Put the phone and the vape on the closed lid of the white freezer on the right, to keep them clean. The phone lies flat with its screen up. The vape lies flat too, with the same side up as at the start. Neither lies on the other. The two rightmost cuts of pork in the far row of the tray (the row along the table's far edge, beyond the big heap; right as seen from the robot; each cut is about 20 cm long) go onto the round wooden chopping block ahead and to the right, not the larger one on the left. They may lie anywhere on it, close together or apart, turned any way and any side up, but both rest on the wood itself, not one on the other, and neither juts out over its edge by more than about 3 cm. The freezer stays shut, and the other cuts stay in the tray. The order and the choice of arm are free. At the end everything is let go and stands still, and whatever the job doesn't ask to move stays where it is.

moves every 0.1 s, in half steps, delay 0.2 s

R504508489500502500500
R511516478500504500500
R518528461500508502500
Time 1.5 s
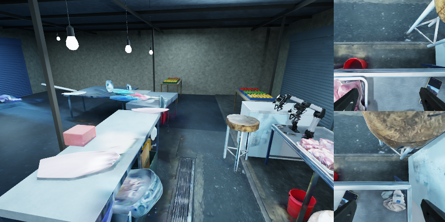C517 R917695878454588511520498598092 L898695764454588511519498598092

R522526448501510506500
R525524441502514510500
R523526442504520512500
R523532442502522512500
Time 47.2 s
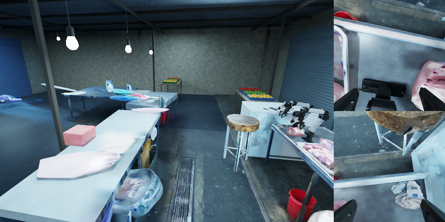C517 R930716862452586515528500596091 L926722766489599499499501600092

R519482442503508520500 L478490426502526498500
R524484446501508522500 L480490426502526500500
R528484449501510522500 L480492424502526502500
R533486452499510522500 L482494422502524502500
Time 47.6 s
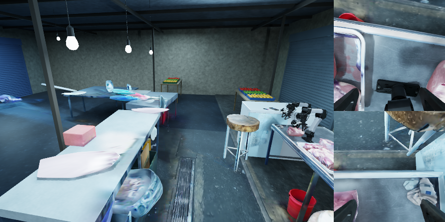C517 R932718848451586512519497598091 L924722752491600499504501600092

R538486456497510521500 L479494420503524504500
R538488460497512521500 L479494418503524504500
R543490463495512519500 L479496416501524504500
R545492465495512519500 L481496416501522506500
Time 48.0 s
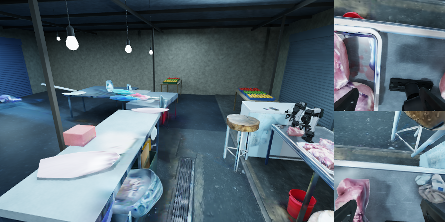C517 R940720835448585508510497599091 L924722738494600501508500600092

R548496468495512519500 L482498414501520506500
R548496470495512519500 L484498413501520506500
R548496470493512519500 L488500413499520504500
R546496471491510518500 L490500412499518504500
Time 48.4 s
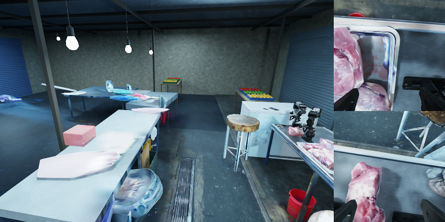C517 R950722824446584505503496600091 L924723724494600502512499599092

R545494467489510518500 L496502412499518504500
R545492465486508516500 L500502409500516502500
R523484478484510517500 L496502438500514502500
R517482479482508515500 L496504446500514502500
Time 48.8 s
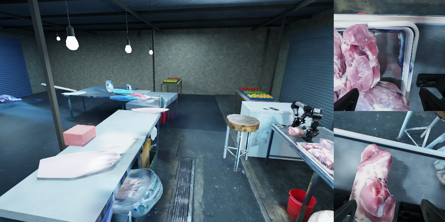C517 R959726817445583506500493600091 L925723711495600501516499599092

R515484477482506515500 L498504452500514502500
R520488473486500514500 L500504445500510502500
R509484478488502512500 L499506458502508500500
R499488482485504510500 L495512470502508500500
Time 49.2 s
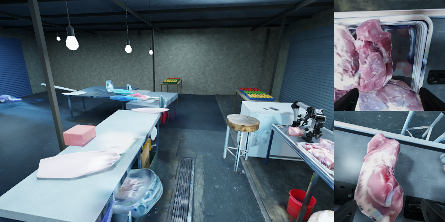C517 R967729812443582505499493600091 L926724701495600501521500598092

R496490485483504511500 L494516477502508500500
R498494484483502509500 L494518477
R497500482485500508500 L494520475
R496502485485500508500 L494520477
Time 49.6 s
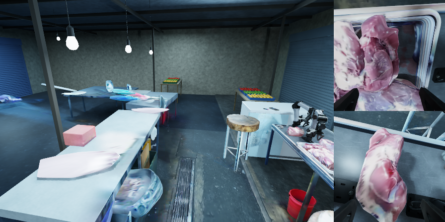C517 R969731811442581506499493600091 L927725697495600502523499597092

R495502483485500508500 L495522479
R495500483485500508500 L495524481
R495500483485500508500 L495526483
R496494485485500508500 L496524486
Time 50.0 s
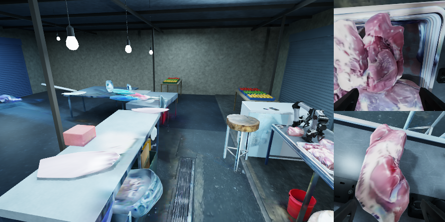C517 R970733810442581505499493600091 L927727694495600501524501597092

R494490485485500508500 L497522492
R492486487485500508500 L497520496
R490484487485500508500 L498518498
R490484489487500508500 L498518498
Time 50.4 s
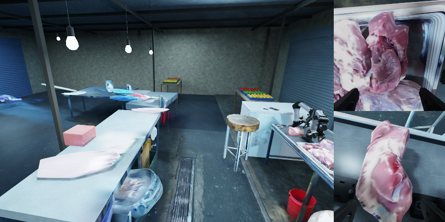C517 R971735809442581505499493600091 L927727692494600500524502597092

R490484489487500508500 L498518498
R491484491487500508500 L498516498
R493486493489500506500 L498510500
R495490495492500503500
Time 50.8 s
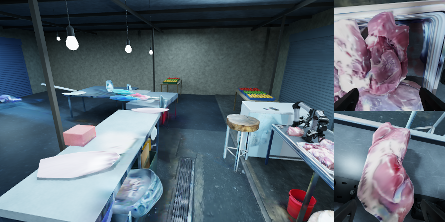C517 R970734809440580503499495600091 L927729692495600501524500597092

R498494498
hold
hold
hold
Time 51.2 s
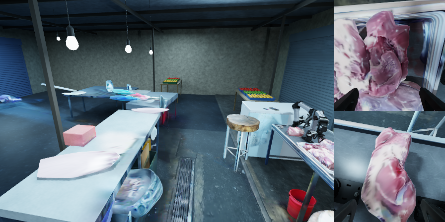C517 R970733808438579500499499600091 L927730692495600502525499597092

R487518496500502498500 L504524501
R472538492500504498500 L509548503498496502500
R458554492 L506566501
R452560491 L499562494493496505500
R470540487 L490528485487498508500
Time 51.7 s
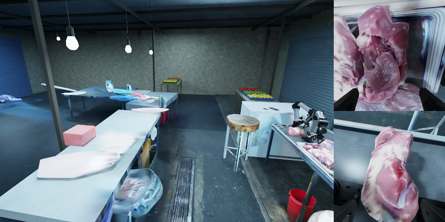C517 R968736808439579501501499600091 L929737694497600506524495597092

R473536484498494500500 L487524484487498508500
R473532484496494501500 L488536486491498506500
R468536491 L488546490494498503500
R476526492 L493530497
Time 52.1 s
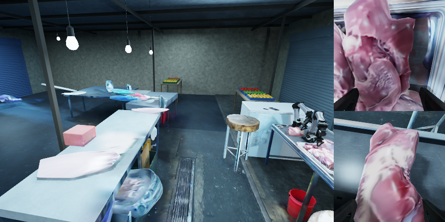C517 R962743808439579502502499600091 L929744693496600503524498597092

R480520489500494500500 L491526497
R482518489500494500500 L493524497
R481520493 L494524499
R483520495 L493522497
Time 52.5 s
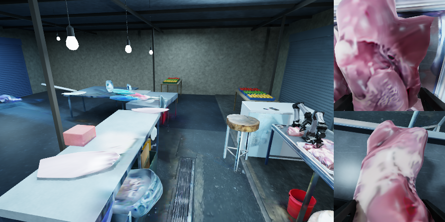C517 R959748807439579501502500600091 L929749693495600502524499597092

R485518494 L491520497
R483518497 L492520499
R483518497 L494520499
R486514498 L494516499
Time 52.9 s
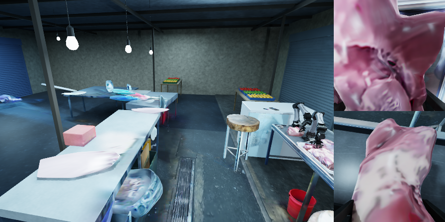C517 R957750807439579501502500600091 L929752693495600502524499597092

R491510495 L491508497
R493506495 L492504499
R494506499 L494502499
R494506501 L494502501
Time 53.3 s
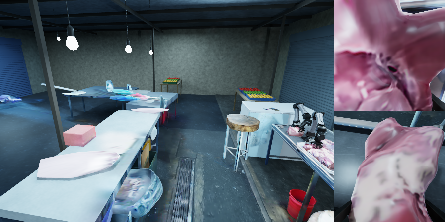C517 R956751807439579500501501600091 L929754693495600502524499597092

R494506501 L494502501
R496506501 L494502503
R498504500 L496502503
R498504500
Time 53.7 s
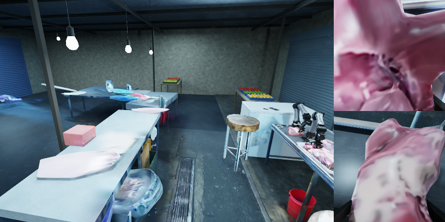C517 R955752807439579500501500600091 L928755692495600501523500597092

hold
hold
hold
hold
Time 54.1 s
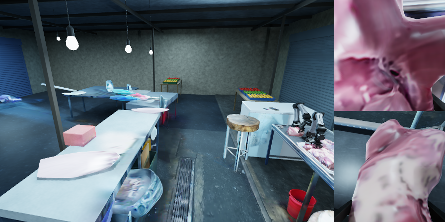C517 R955752807439579500500500600091 L928755693495600501523500597092

hold
hold
R502500502500500500460 L500500500500500500460
R502500502500500500460 L500500500500500500460
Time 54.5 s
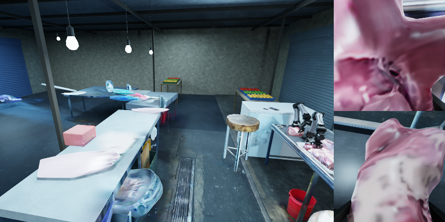C517 R955752807439579501500499600091 L928755693495600502523500597092

R502500498498500498460 L502500510504500499460
R501500496496500499460 L502500516508500499460
R501500496498502498460 L504498515508502499460
R502500498498502500460 L502498516508502499460
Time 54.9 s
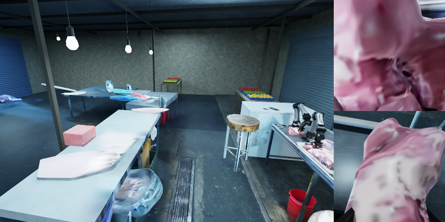C517 R955752807439579501500498600066 L927755690495600498522503597061

R502500498498500498460 L502498516506500499460
L502498516506500499490
L504498515506500499490
L504498515506500499490
L502498516506500499490
R500478500 L504476514506500501490
R500454500 L502454514507500503490
R496418501 L502416514507500503490
R493382505498502500490 L502382510505500505490
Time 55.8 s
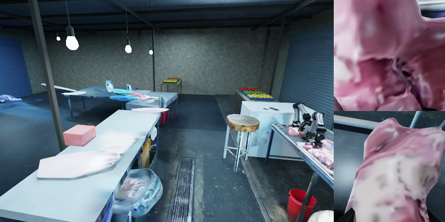C517 R955752807439579501500498600065 L927755691495600499522502597061

R473354522 L494342485492500511490
R461368522496502515490 L488364461478500514490
R435356539496502527490 L486356462474500516490
R425370550501502530490 L484372490476500514490
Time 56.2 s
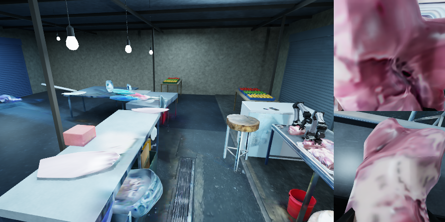C517 R958745807449586502502498600065 L928745698497599513522488597061

R418376555503502530490 L480370513478500514490
R426388542499500531490 L480390513476498516490
R424396542499496531490 L470406531475496518490
R418400543497496531490 L466414542471494521490
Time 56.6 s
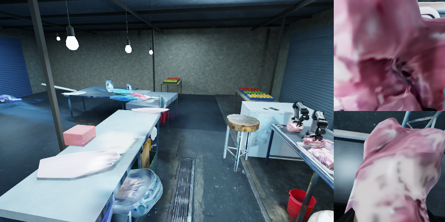C517 R951737815450586506507497600065 L927734699497599515523486596061

R406398549493500531490 L459420551469494521490
R399396550491500536490 L459434561471492521490
R395396543492498538490 L459444559475490520490
R394394535490494538490 L458452553475488522490
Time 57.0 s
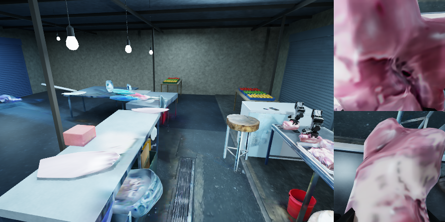C517 R944734825453588511510493599065 L922729710497599514525487596061

R390392532488494540490 L455452550475486524490
R404392509487492545490 L461452522473486524490
R396382510487492549490 L457452521474486528490
R408382494488490551490 L463454498474488528490
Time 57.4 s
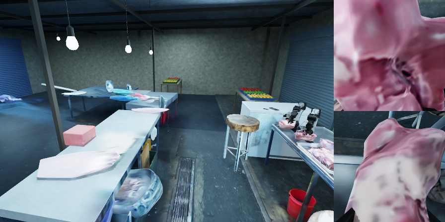C517 R937734836458590515514490598065 L919729725499599515525486596061

R413382485484494553490 L469456485474488528490
R399378502488498554490 L461456498472490529490
R403382499486500555490 L463456494472492531490
R406382496486500555490 L464456489472494531490
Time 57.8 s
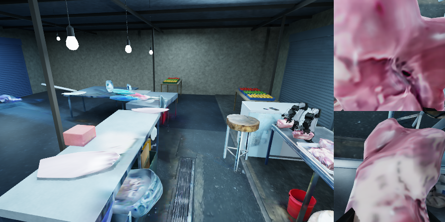C517 R934733839459590513511491599065 L917728731499599515522485596061

R413384487491498556490 L465454471475494532490
R397380500491500556490 L458456490475492532490
R399380500488502554490 L458456490475494532490
R400380495489502556490 L459456486475494532490
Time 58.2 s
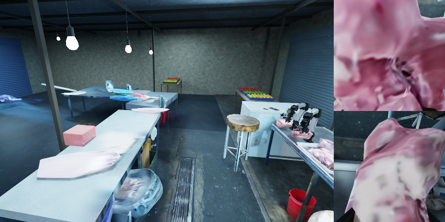C517 R932733842460591513512492599065 L917728735500599515522486597060

R407378488491500558490 L463454473475494532490
R414380483491498558490 L464456465475492532490
R414380483491498558490 L466456465475494532490
R416382483491498558490 L466456463475494534490
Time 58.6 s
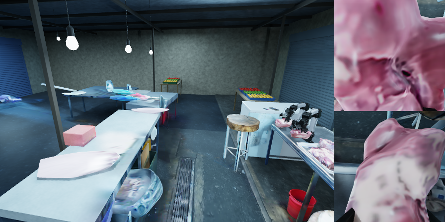C517 R930732844461591513513492599065 L916729738501599514522486597060

R398380506491502556490 L459460494475496532490
R385386528492506552490 L453468526478496528490
R378400549493510548490 L451482552485498521490
R379418555496508539490 L452496570492496515490
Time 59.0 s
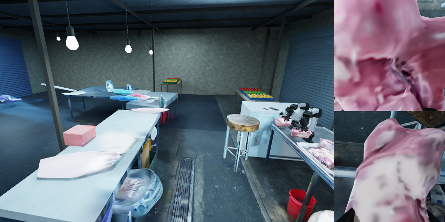C517 R926727844454588511512494599065 L915725738494599508520493598060

R382430549495502535490 L459506571494492511490
R381428543493496535490 L463506571494488511490
R377420544494496541490 L464504568492488513490
R372412546495496545490 L464502566490486516490
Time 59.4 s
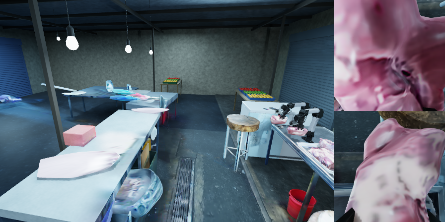C517 R917724856454587516521493597065 L913725752495600507524494597060

R387412528495494547490 L464500540491488518490
R386412532498494549490 L466502542493486517490
R384414536497494547490 L467502548493488517490
R376416550497496547490 L472504565493490517490
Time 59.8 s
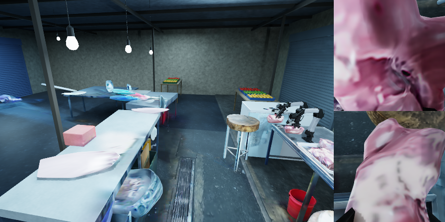C517 R909723864454587517524493597065 L914726765497600506523495597060

R387416542499498547490 L472502551497492519490
R386410546502498550490 L474502553497490517490
R384406549502496550490 L478502554497488517490
R392406535500494551490 L474500543495490519490
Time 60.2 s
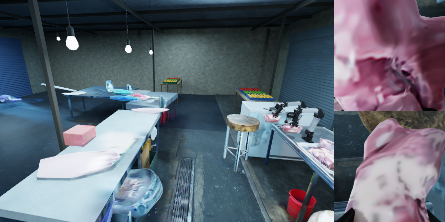C517 R902724872455588518527494596065 L915727775498600504522496597060

R386408548502496550490 L480504556499492516490
R385408554504498552490 L485506561498490514490
R395408543504496550490 L481504547499492516490
R388406550504496552490 L485506559500492514490
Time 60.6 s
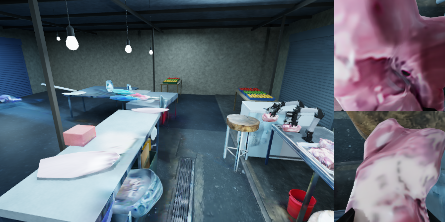C517 R896724878454587518529495596065 L918727782498600502520498598060

R386404558504496554490 L492510562500490514490
R394402547506496552490 L485510549498492514490
R389400556506496554490 L491512560500492512490
R402398536508494551490 L480510542500492512490
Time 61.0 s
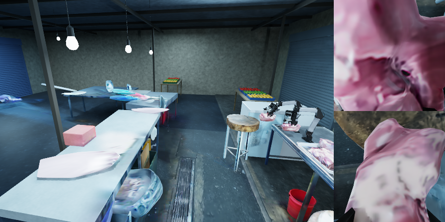C517 R890725886454587519531496595065 L922728791498600501520499598060

R394398549508494553490 L492512550498492512490
R405398539508494551490 L484512541500494512490
R395398553508496553490 L496514553500494510490
R403396542508494553490 L486514541500494510490
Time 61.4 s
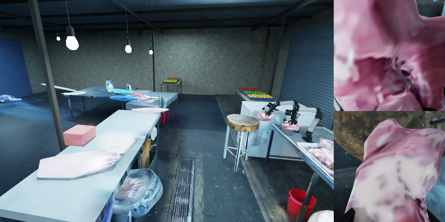C517 R886725892453586520533496594065 L927728797498600501519499598060

R391394554511496555490 L503516548500494510490
R401392540510494553490 L494514539500494510490
R409390528510492553490 L487512530502496512490
R403390540510492553490 L496512537502494512490
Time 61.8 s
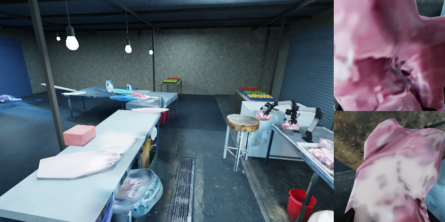C517 R882726898453586522536496593065 L931728802499600500518500598060

R410390532510492553490 L491512532500494512490
R393392553510494553490 L514512540502496512490
R408394543510494551490 L505512532502496512490
R397394555510496551490 L521512533502496510490
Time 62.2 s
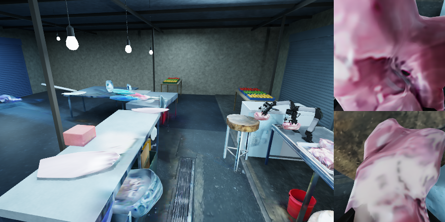C517 R877726902452585523536496593065 L935729805499600500517500599060

R409394541510494551490 L506508527504494512490
R399394550510494551490 L524506527504494512490
R411392536510494551490 L511504520506494513490
R398392548512494551490 L530502522506496513490
